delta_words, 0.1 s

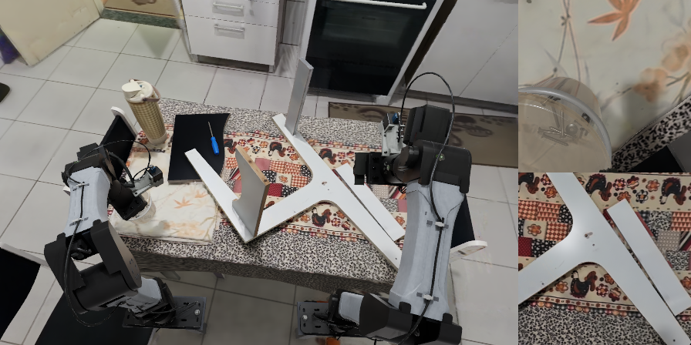R 282 582 358, 1 88 48, 100 0 -2, 92. L -314 782 350, 16 98 13, 70 -2 -72, 2. Camera 891, 2 86 51, 100 -2 0

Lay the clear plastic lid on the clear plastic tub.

R tipaway 0 L down 11 near 12 tipnear 2 ccw 3 tipright 1 close 2
